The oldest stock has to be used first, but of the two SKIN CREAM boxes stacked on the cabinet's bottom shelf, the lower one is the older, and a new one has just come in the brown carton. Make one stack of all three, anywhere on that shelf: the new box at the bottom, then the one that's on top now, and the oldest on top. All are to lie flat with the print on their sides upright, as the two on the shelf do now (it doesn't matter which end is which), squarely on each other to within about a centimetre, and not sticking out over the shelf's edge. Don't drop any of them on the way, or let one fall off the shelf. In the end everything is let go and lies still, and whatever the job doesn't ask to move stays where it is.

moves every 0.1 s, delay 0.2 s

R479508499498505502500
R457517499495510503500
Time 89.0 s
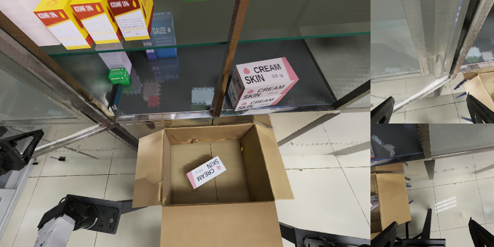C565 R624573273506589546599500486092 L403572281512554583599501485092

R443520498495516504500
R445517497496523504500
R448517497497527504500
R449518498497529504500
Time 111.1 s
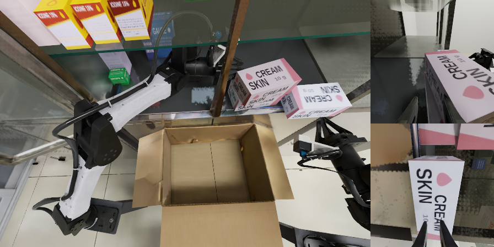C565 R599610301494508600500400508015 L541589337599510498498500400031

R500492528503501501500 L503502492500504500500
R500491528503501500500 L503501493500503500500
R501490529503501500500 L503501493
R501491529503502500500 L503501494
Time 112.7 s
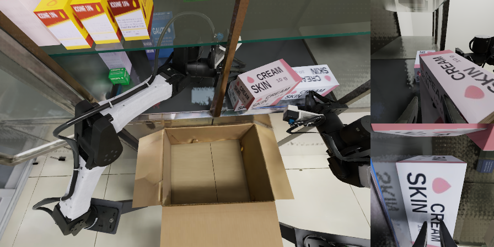C565 R599609323495507600500400507014 L542589335599510494494500400031

R471479452503495501540
R460482467503491501540
R447486483502487501540
R440488491502484501539
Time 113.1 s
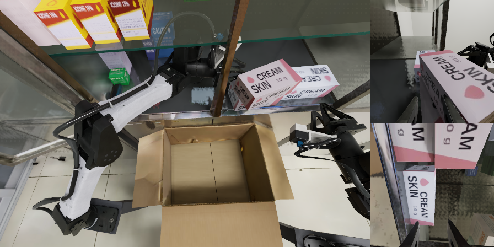C565 R591601306488504599500400504044 L542589335599510494494500400031

R435484497503483501527
R432477502505482502509
R454482502504488502500
R478489500502494501500
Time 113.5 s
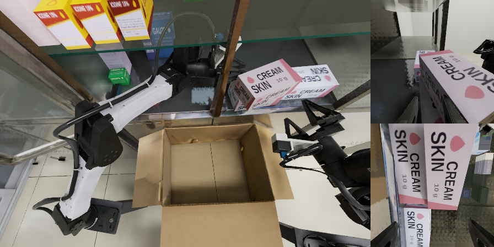C565 R571598303469503595499400503091 L542589334599510494494500400031

R492492499502498501500
R494492499
R494492499502498501500
R494492499502498501500
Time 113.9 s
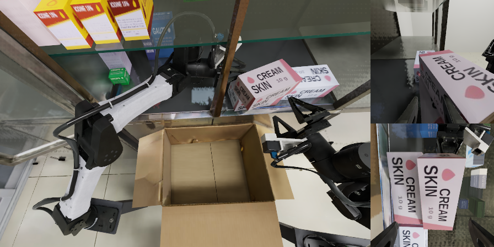C565 R564596304464502593500400502091 L542589334599510494494500400031

R494491499502498501500
R495492499
R495492499
R495492499
R495492499
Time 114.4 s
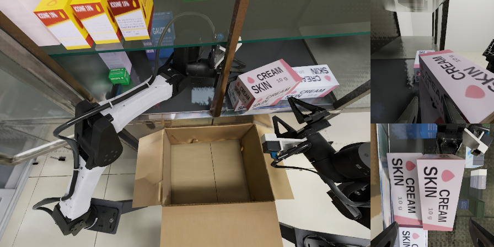C565 R563596304463502593500400502091 L542589334599510494494500400030

R495492499
R495492499
R495492499
R496493499
R498495499
R499496499
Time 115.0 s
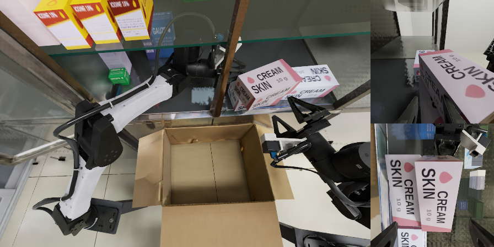C565 R563595304462502593500400502091 L542589334599510494494500400030

R499497499
R499497499
R499497499
R500496499
R500497499
R500497499
R500497500
R500497500
R494496513 L497501513500494500500
R489496526501499501500 L494502524500487500500
R485499534 L491504535500481500500
R486502534 L487504544500476500500
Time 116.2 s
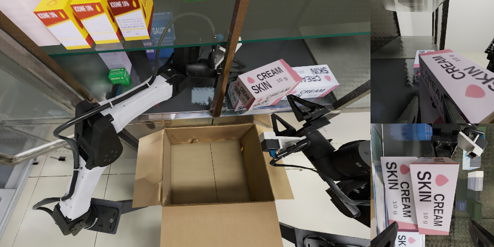C565 R561594306462501592500400501091 L542589335599510495495500400030

R492501525 L485500549500474499500
R496501516 L483499551499472499500
R500501508 L485498541499478499500
R502501505 L486499532499484500500
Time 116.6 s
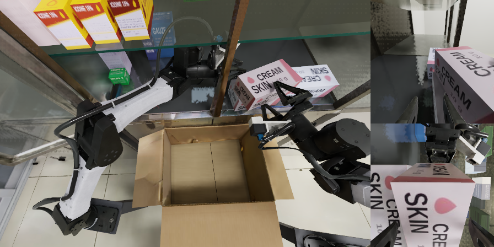C565 R556594316460501592500400501091 L542592342599510510510501401030

R503502503 L488499524499489499500
R503502503 L489498520499492499500
R503503503500501500467 L489498518499493499500
R503502503500500500467 L489498517499494499500
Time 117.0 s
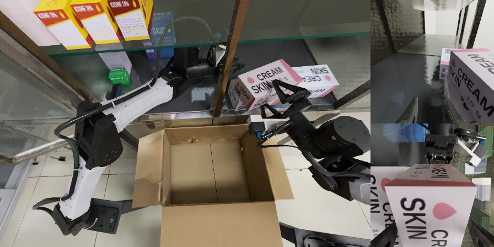C565 R555593316460500592501400501091 L541592346597510521521502402030

R503503503500500500484 L490499517499494499500
R502501502500500500493 L490499517499494499500
R502501502500500500493 L490498517499494499500
R502501502500500500494 L489498517499494499500
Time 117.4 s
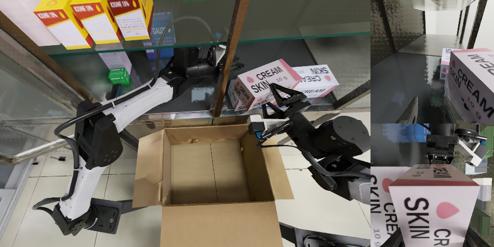C565 R555594317460501592500400501065 L541592347597510521521501402030

R502490501500500500504 L489498517499494499500
R503481501 L489498517500494499500
R503474499 L490498517500494499500
R504475498503500501500 L489498517500494499500
R504472498505501502500 L489498517499494499500
R504468498505501502500 L489498517499494499500
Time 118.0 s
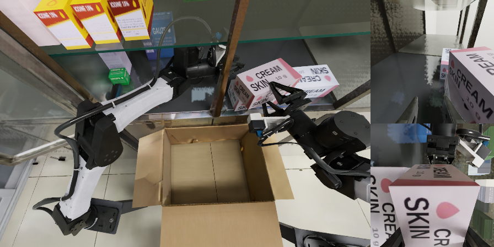C565 R555593317460505591499400505065 L541592347597510521521501402030

R504465498506501502500 L489498517499494499500
R505463498507501503500 L490498517500494499500
R504461499508501503500 L489498517500494500500
R504458499508501504500 L491498515500495500500
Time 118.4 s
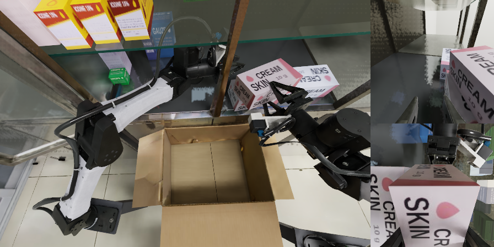C565 R555592316460508591497400508065 L541592347597510521521501402030

R504456498509501504500 L493497512500496499500
R504455498509501504500 L494497510500496499500
R504459498509501504500 L494497510500496499500
R505462499509501504500 L494497510500496499500
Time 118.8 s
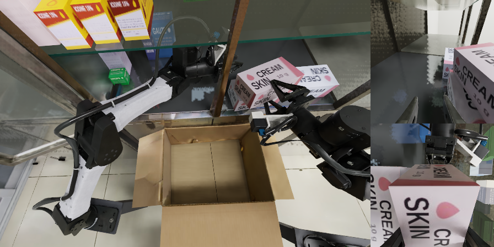C565 R555590316460509591497400509065 L540592348597511523523501403030

R505465499508501504500 L494497510500496499500
R504466498508501504500 L494497510500496499500
R504466499508501504500 L494497510500496500500
R504465498509501504500 L494497509500497499500
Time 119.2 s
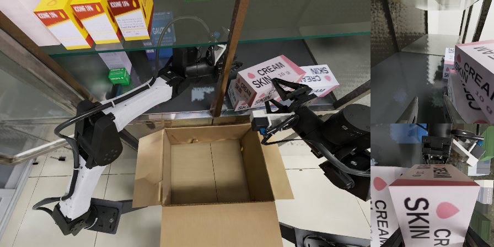C565 R555589316460509591497400508065 L540592348597511523523501403030

R504465498509501504500 L494496509500497499500
R504466499509501504500 L494497509500497499500
R505465499509501504500 L494497509500497499500
R505466499508501504500 L494497509500497499500
R504465498509501504500 L494497509500497499500
R504466498509501504500 L494497509500497500500
R505466499509501504500 L495498509500497500500
R505466499509501504500 L496497507
R504466498509501504500 L498497505
R505466498508501504500 L498497504
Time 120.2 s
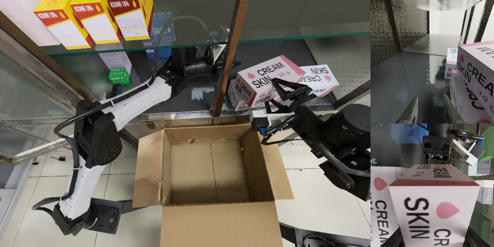C565 R555589316460509591497400509065 L539592350596510525525501403030

R505466499508501504500 L498497504
R505466499509501504500 L498497504
R504465499509501504500 L498497504
R504466499508501504500 L498497504
R505466499509501504500 L499497503
R505466499509501504500 L499496502
R505466499508501504500 L500496501
R505466499508501504500 L500496501
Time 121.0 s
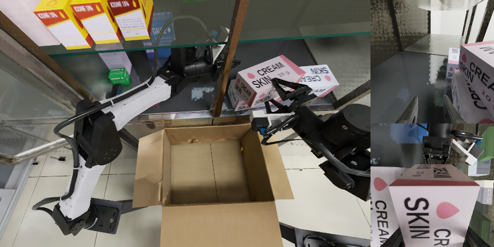C565 R555589316460509591497400508065 L539592351596511526526501403030

R505466499509501504500 L500496501
R520466502509505504500 L500506501499500502500
R535468505509509503500 L500516501498500506500
R539468505509510503500 L500517501499500506500
R542472504508511503500 L500518501501500507500
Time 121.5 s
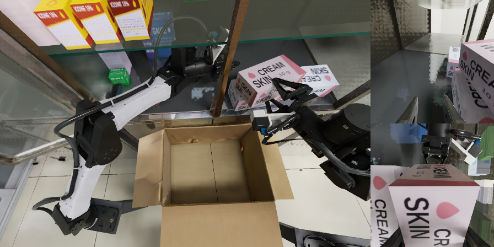C565 R557589317461509592497400508065 L539594351596513526526499403030

R544477504507511502500 L500517501502500507500
R541481502506510502500 L501514501502500506500
R543484502506511501500 L501516501502501507500
R544486501506511501500 L502517501502501507500
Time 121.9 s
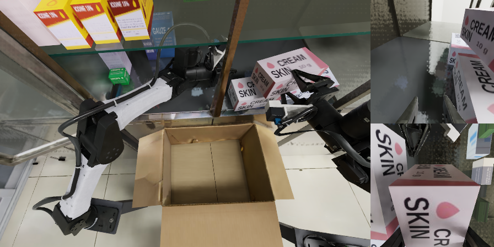C565 R569586321470506595499400506065 L538603351594523525527497404030

R540487499505510501500 L502512500503501506500
R542488500505511501500 L502503500504501503500
R543488500505511501500 L503495500504501501500
R540488499505510501500 L504491499504501500500
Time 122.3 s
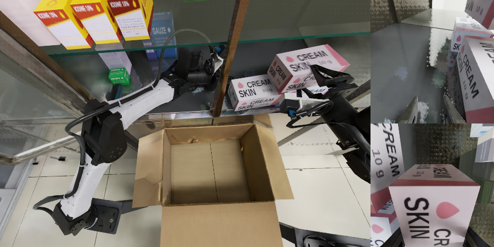C565 R581586324480505598500400505065 L537611351592531525527497404030

R534493498505509500500 L506491491503506499500
R528498498505508500500 L508492483503512499500
R520506497504506500500 L511492475503517499500
R514515497502504500500 L512491471503520499500
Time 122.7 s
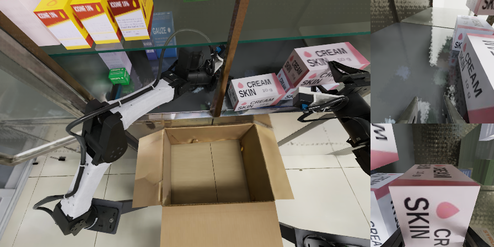C565 R592585325489503599501400503065 L537612351591532525527498404030

R509523497 L513490469503521498500
R507524496 L514489467503522497500
R507522496 L513489466503522497500
R507520496 L513489466503522497500
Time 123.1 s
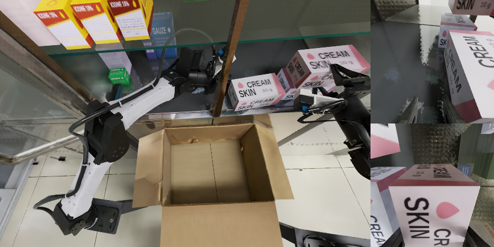C565 R594588325491501600501400501065 L539612345594533511513497401030

R507520496 L512489467504522496500
R507518496 L512489467504521496500
R507516496 L512489469503519496500
R507515496499503500500 L512489471503517496500
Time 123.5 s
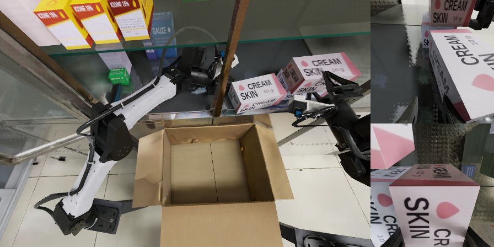C565 R594594325492500600501400500065 L540612340594533496497497400030

R507514496498503499500 L512489471503516495500
R507513495497503499500 L512489471503515495500
R506513495497502499500 L512490471502515496500
R506513495497502499500 L512490471502515496500
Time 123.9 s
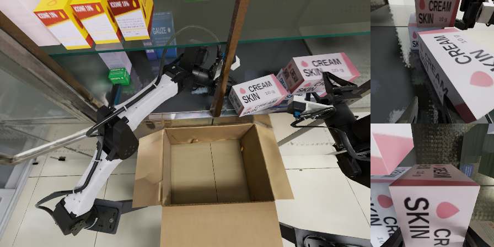C565 R594594326492498600501400498065 L541611337594533487487497401030

R506512495497502499527 L512491474503512496500
R507511495497502499527 L511491477502510496500
R507511495497502499516 L510490479502509496500
R507511495497503499500 L510491480501508497500
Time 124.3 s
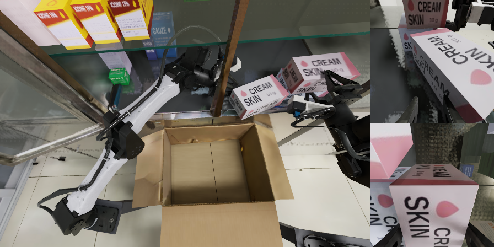C565 R594594326492498600501400498083 L541611334593532482482498402030

R507511495497503499500 L509491480501508497500
R507511495497503499500 L509491480501508497500
R506511495497502499500 L509492481501508497500
R506511495497502499500 L509492481501508497500
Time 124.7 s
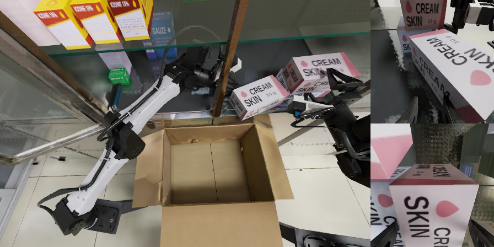C565 R594594326492498600501400498091 L542611334593532481480498402030

R506511495497502499500 L509492481501507497500
R506511495497502499500 L509492481501507498500
R506511495497502499500 L509492481501507498500
R506511495497502499500 L509492481501507498500
R507511495497503499500 L509492482501507497500
R507511495497503499500 L509491482501507497500
R506511495497502499500 L508493484501507498500
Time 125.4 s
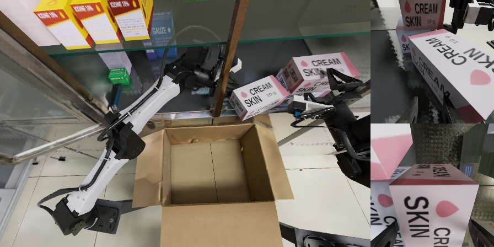C565 R594594326492498600501400498091 L542611333593532480480499402030

R506511495497502499500 L506494486500506498500
R506511495497502499500 L505494488500505498500
R505511495497502499500 L505495488500505498500
R505511495497502499500 L505495489500505498500
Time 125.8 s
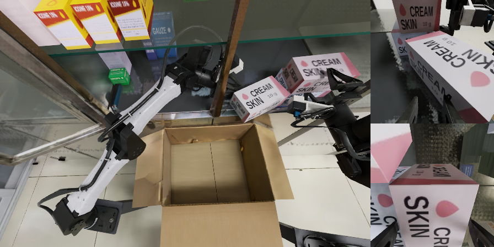C565 R594594326492498600501400498091 L543610332593531479478499402030

R505511495497502499500 L505495489500505498500
R505511495497502499500 L505495489500505499500
R505511495497502499500 L505495489500504499500
R505507496 L505495489500504499500
R505503498 L505495490500504499500
R504500499 L504496491501504499500
R503499499 L504496492501504499500
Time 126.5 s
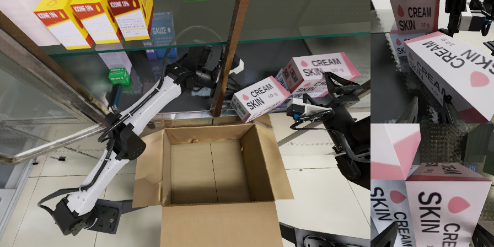C565 R595597325492500600501400501091 L543610331593531478477499403030

R502499499 L504496492500503499500
R502499499 L504496492500503499500
R501498489 L497495503499498501500
R501498489 L496495501500495499500
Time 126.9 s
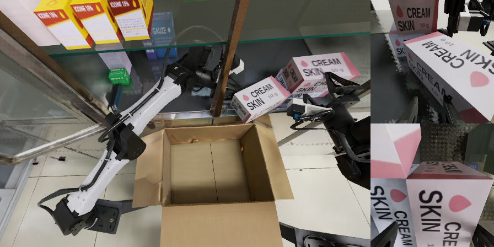C565 R595597325492501600501400501091 L543610331593531478477499403030

R500495481501502500500 L488494510500488499500
R499494477 L478493517501480498500
R499493471501503500500 L465489519497473501500
R492499480 L457475518497471501500
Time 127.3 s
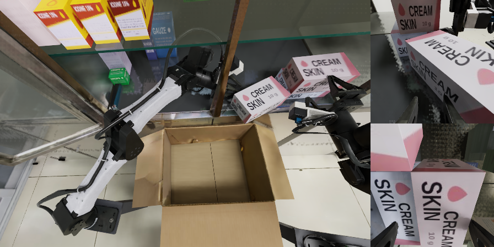C565 R596597320494501600501400501092 L543613332594529481480502402030

R488508490 L454475522498470501500
R491513498500501500461 L449481521498470501500
R495516501499501500461 L447482517498470501500
R498516501499501500481 L447479508500471499500
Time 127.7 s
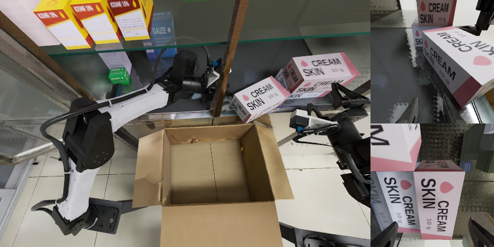C565 R594597314495499600501400499082 L533611334595530503503501400030

R497515501 L446474501501473498500
R501512510 L445470488502476496500
R505509520 L444468479503478495500
R505502528 L443467472503480494500
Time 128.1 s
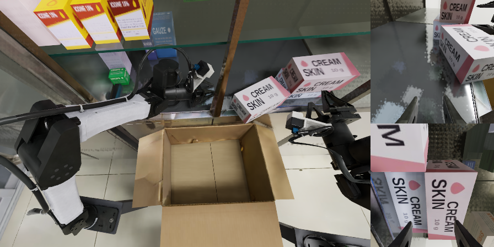C565 R594601315496500600501400500053 L519609333592530525527500404030

R504491534503499500500 L444468468503481493500
R500488529504497500500 L445470465503482493500
R498492523502497500500 L445472463503483493500
R498494517502497500500 L445474463503483493500
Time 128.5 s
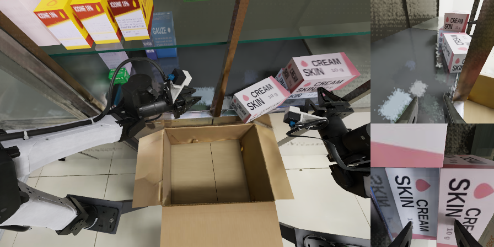C565 R597604321498502600501400502053 L503601322588524541542502409030

R497494514 L447474461504483493500
R497494511 L449475460504484493500
R497494510 L448476460504484492500
R492497486 L462486476502487495500
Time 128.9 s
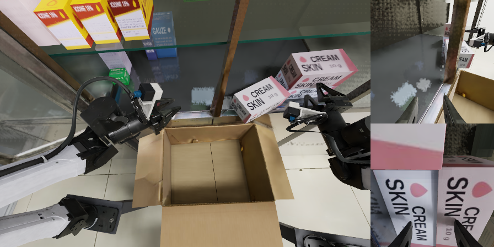C565 R597603325497502600501400502053 L487593308583516553554502416030

R488499462 L477496491500490497500
R480502447501497500539 L489506501498493499500
R471498446503494500539 L491511500497495500500
R461499459503490500519 L493509499498496500500
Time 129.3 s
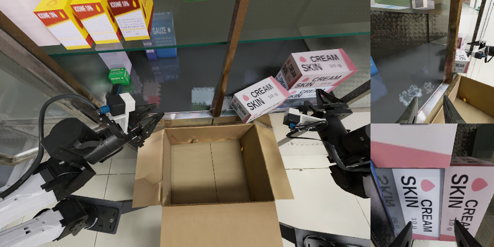C565 R595606317496503600500400503063 L478585300578509561561503421030

R454504468502487500500 L493508498498497500500
R444505478502482500500 L493508498498497500500
R438505483502479501500 L493507498498497500500
R434510486500476500500 L493508498499497500500
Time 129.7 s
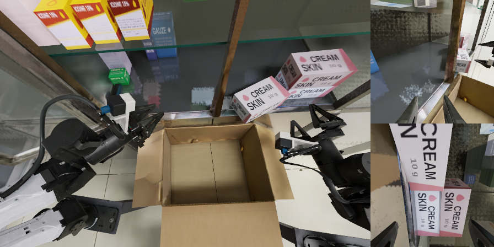C565 R581606304483501598500400501091 L478586300578509562562502422030

R430515486499474499500 L493507498499497500500
R450506491500481500500 L494507498499497500500
R470498497502488501500 L494505499
R484490501503494502500 L494505499
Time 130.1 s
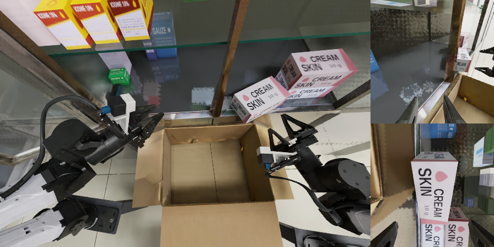C565 R563611298461503592500400503091 L477587300578510562563502422030

R487491502503496502500 L494505499
R488491503503496501500 L493505499
R489491503503497501500 L494505499
R490491503503497501500 L494503499
